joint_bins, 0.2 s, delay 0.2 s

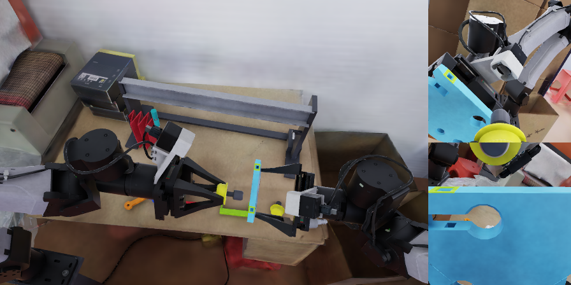R joints 38 70 26 34 -48 -40, 179 -92 205, 5 99 -11, 85 1 53, 81. L joints -62 79 43 36 27 -21, 134 -12 275, 1 -100 0, -94 -1 35, 29. Camera -49 -39 673, 57 10 -81, 17 -99 0

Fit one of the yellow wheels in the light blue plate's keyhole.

128 127 129 129 127 127 184 128 128 128 128 128 128 44
